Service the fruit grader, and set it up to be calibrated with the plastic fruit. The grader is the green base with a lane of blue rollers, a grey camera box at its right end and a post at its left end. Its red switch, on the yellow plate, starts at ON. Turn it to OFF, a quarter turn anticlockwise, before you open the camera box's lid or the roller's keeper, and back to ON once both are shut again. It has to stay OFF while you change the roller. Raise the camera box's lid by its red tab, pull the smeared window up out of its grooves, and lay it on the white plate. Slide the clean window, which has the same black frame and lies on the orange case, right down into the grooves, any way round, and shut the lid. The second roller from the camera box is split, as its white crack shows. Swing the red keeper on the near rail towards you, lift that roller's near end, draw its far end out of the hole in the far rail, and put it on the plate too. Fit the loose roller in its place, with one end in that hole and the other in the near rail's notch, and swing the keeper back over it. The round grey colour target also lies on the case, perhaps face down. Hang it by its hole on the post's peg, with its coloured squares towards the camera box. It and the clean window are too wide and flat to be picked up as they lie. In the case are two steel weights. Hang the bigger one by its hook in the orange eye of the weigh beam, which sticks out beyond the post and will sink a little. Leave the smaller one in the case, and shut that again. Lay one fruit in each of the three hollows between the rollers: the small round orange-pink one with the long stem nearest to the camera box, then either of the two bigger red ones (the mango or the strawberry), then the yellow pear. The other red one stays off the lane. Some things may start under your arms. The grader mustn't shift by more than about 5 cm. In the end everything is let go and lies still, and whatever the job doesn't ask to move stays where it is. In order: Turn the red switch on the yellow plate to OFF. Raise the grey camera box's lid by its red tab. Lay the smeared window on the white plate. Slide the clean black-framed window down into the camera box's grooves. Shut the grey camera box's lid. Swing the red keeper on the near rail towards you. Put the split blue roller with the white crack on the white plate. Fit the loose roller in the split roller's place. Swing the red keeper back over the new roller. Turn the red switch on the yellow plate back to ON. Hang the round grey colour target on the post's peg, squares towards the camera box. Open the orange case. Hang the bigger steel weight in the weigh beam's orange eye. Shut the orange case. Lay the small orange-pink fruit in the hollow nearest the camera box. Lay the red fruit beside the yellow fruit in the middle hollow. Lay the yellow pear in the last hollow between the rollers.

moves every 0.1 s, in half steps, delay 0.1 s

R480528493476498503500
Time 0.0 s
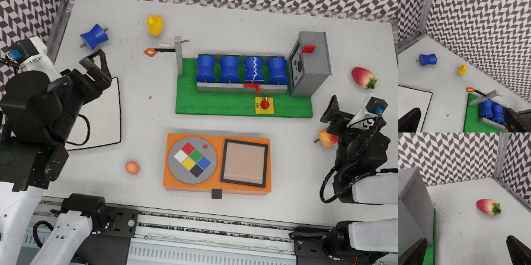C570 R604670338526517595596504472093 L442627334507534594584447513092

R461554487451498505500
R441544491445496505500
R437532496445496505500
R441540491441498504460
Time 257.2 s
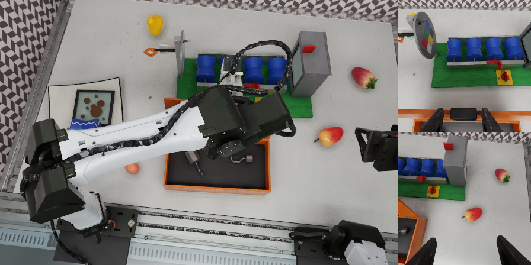C570 R591636306494568573600500508070 L514645323502570571600501496042

L502498494
L503500497
L503502497
L503502497
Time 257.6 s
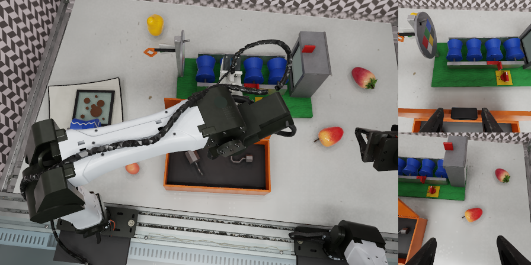C570 R591636306494568573600500508070 L514645323502570571600500496042

L503502497
hold
hold
hold
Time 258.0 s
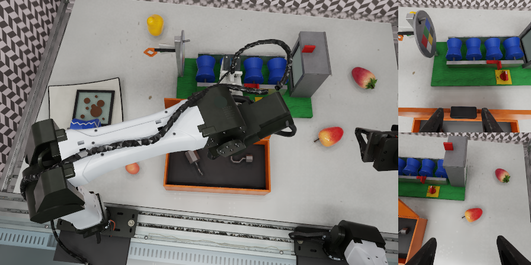C570 R591636306494568573600500508070 L515645323503571570600500496042

hold
hold
L497484482499504504500
L493466462498506509500
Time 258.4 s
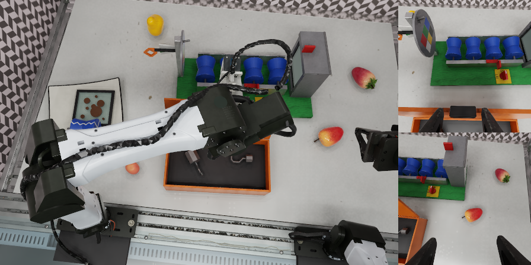C570 R591636306494568573600500508070 L515645323503572570600500496042

L494460452495520517506
L495466448493532526506
L480496456487548545500
L469514460483562556500
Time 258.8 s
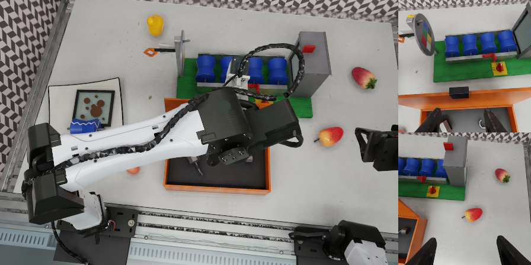C570 R591636306494568573600500508070 L516640317505573568599506486047

L466526460480574562500
L466530457480582565500
L466538457479588564500
L467542458480592562500
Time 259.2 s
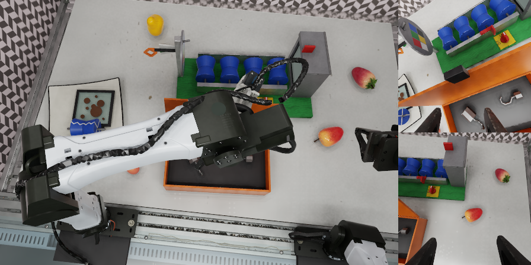C570 R591636306494568573600500508070 L512643312504581558584529454047

L467544458480594559500
L470544461478596555500
L472542465481598549500
L474544469479600545500
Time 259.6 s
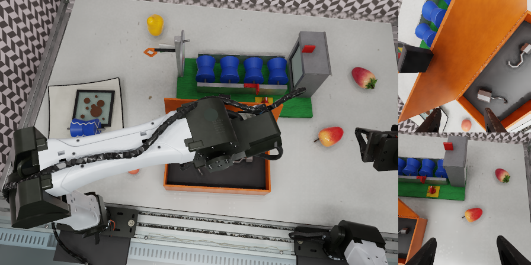C570 R591636306494568573600500508070 L508651306502588547545541421047

L475546470480602541500
L480544474480604535500
L480546477481606531500
L483546480481608528500
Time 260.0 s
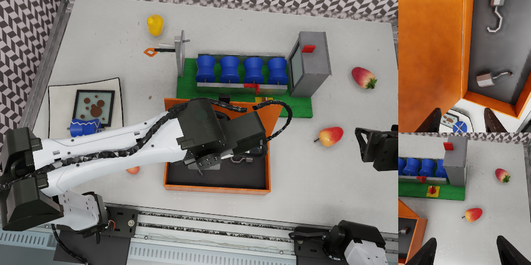C570 R591636306494568573600500508070 L504658302500594535494535406047

L485546481480610523500
L486546483481612518500
L483546486480608514500
L482544487482606511500
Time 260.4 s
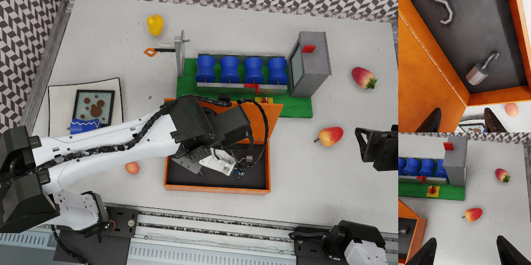C570 R591636306494568573600500508070 L500666301500597523446519418047

L484538488483590507500
L484534488485576505500
L491520489489552501500
L495512490493532499500
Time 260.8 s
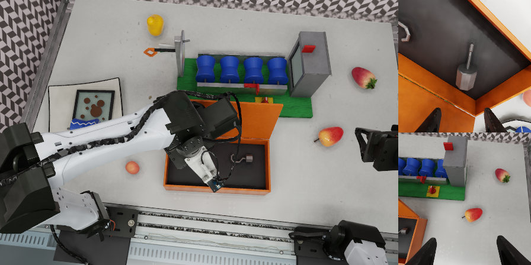C570 R591636306494568573600500508070 L497672301501599514418509444047

L498508487494518498500
L496508489496510499500
L495508488496508499500
L494508489496506499500
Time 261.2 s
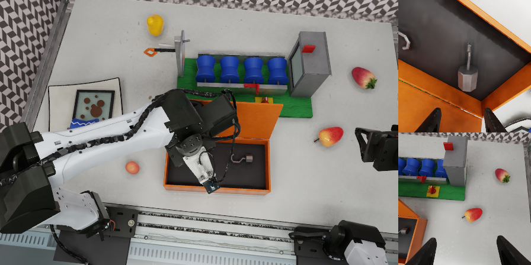C570 R591636306494568573600500508070 L498672301503599513413509452047

L495504490
L498498496
L500496500
hold
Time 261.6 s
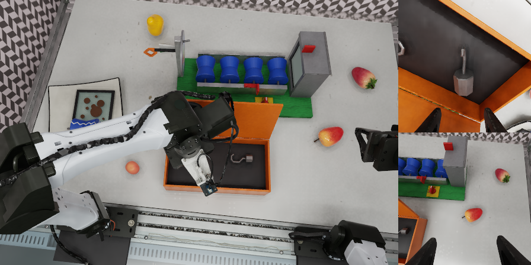C570 R591636306494568573600500508070 L497673300504599511412508454047

hold
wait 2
L506518502500500497500
L512534505500500494500
L512548505
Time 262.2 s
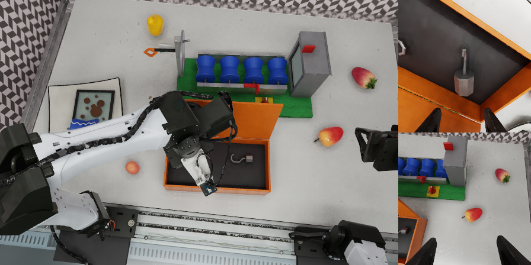C570 R591636306494568573600500508070 L497674300505599511412509454047

L512554505497502497500
L512548505
L512544505
L510538506
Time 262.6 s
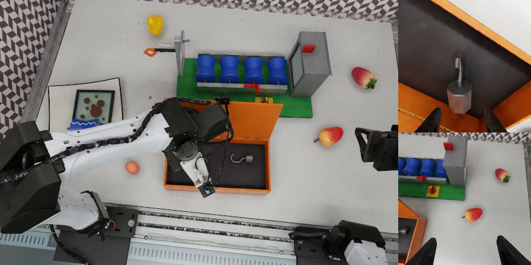C570 R591636306494568573600500508070 L497681300505599510412509454047

L510536506
L506536505
L502536501
L502528501
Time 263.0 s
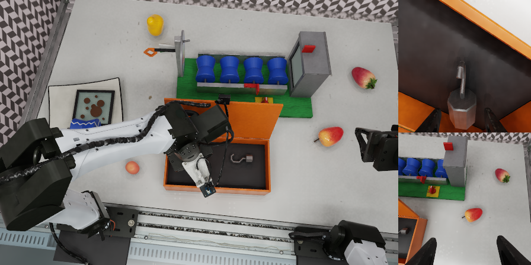C570 R591636306494568573600500508070 L498685300507599510412511454047

L503520500
L504514501
L503512500
L500514500496500505500
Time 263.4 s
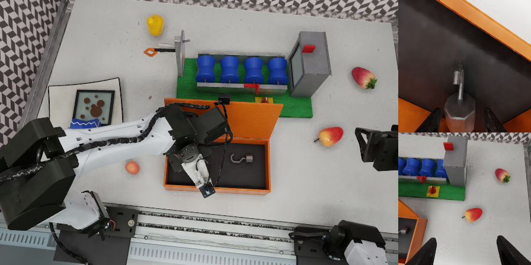C570 R591636306494568573600500508070 L498687300507599510412511454047

L498514499496500505500
L498510499496500505460
L503502500499500502460
L500498500499500502470
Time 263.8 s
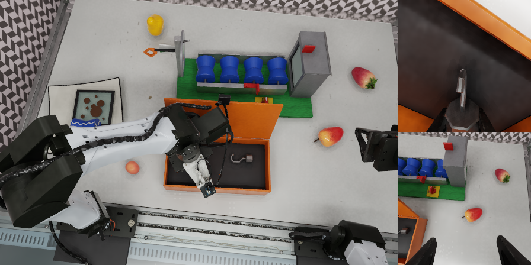C570 R591636306494568573600500508070 L498689300506599509412510454031

L502498501500500500470
L500498500500500500470
L502498501
L502498501
L502498501
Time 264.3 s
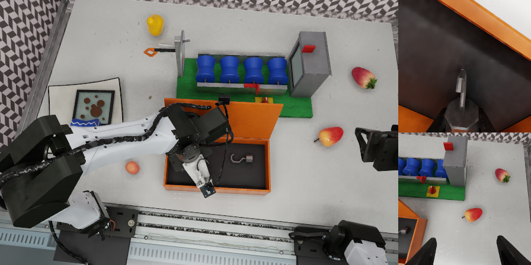C570 R591636306494568573600500508070 L498689300506599509412509454031

hold
hold
L492476491497500503490
L485452481498500506490
L489428482499498502490
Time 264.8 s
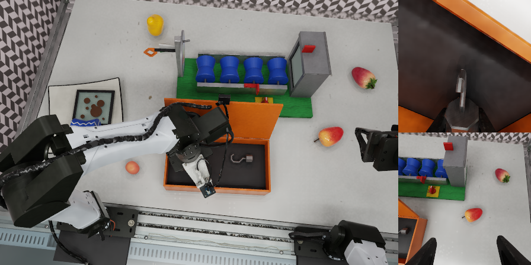C570 R591636306494568573600500508070 L497688300504600508412507454031

L498410487503496497490
L487406491508482485490
L470412492510470479490
L431434490511454472490
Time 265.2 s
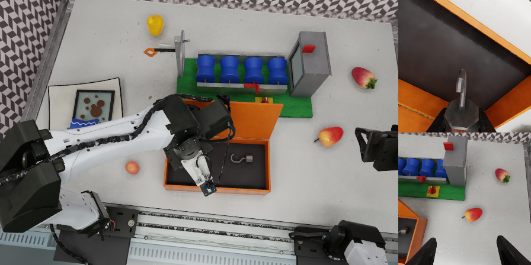C570 R591636306494568573600500508070 L497677299506599509413509451031

L404456491512444468490
L394474500512436465490
L406476511514434462490
L427474529517434456490
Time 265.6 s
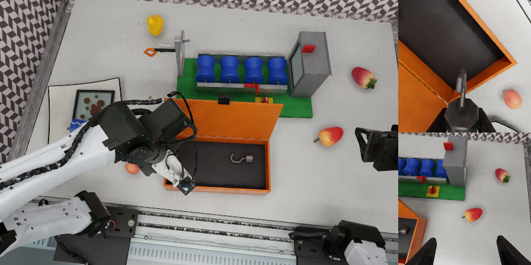C570 R591636306494568573600500508070 L481670298516597518431524431031

L438474541521436455490
L449474559524436452490
L455470570529436451490
L462466586532436451490
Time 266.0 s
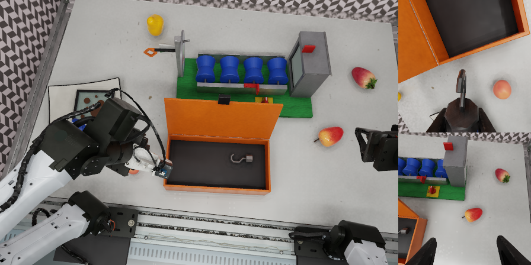C570 R591636306494568573600500508070 L466668302524592532466539414031

L465462597535436451490
L466458609539436452490
L465452616543434450490
L464448617546434450490
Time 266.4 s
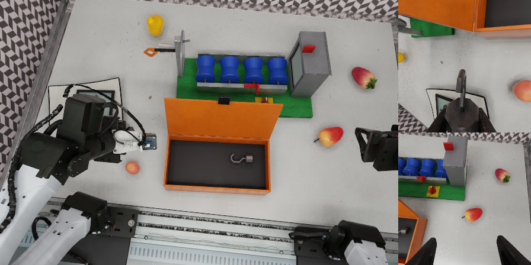C570 R591636306494568573600500508070 L456668312524584549506549413031

L463440622549434450490
L463436624552434450490
L463434627553436448490
L464438626555436447490
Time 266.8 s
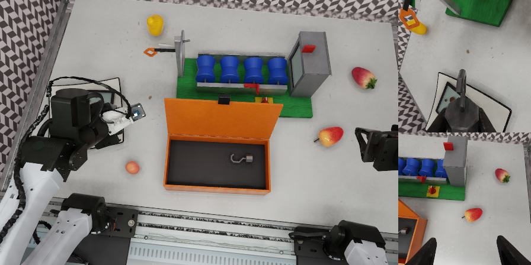C570 R591636306494568573600500508070 L449668325519574565543553427031

L463438624555438447490
L468434616555444450490
L472424611559448451490
L480420608561452452490
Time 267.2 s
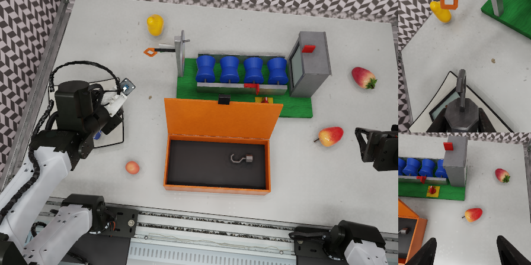C570 R591636306494568573600500508070 L445672337514566574571545446031

L484422603559456451490
L487424600559458451490
L489422597560460449490
L492424594560462449490
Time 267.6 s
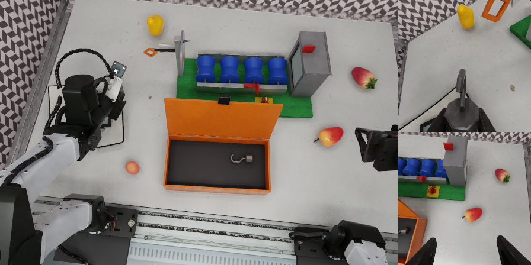C570 R591636306494568573600500508070 L443675348510557581588533466031

L495424591562464448490
L500426588560464449490
L500426588560466449490
L506428587558470455490
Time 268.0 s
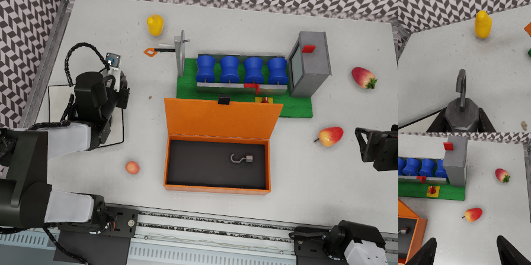C570 R591636306494568573600500508070 L444681357506550586597516484031

L508424592557472462490
L512416593555478471490
L513416588554482478490
L515422580549486484490
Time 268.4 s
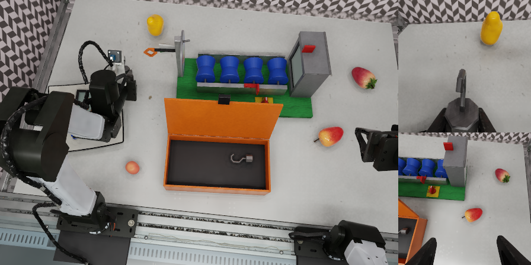C570 R591636306494568573600500508070 L446687366503545589600504494031

L518434574542490489490
L514428554539492492490
L507418541538492493490
L501410530538492493490
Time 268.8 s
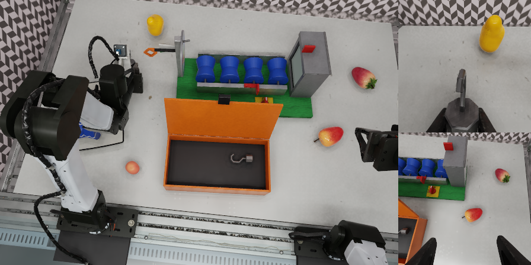C570 R591636306494568573600500508070 L448690373503543590600501496031

L499410528538492493490
L499410528538492493490
L499410528538492493490
L500416527535494493490
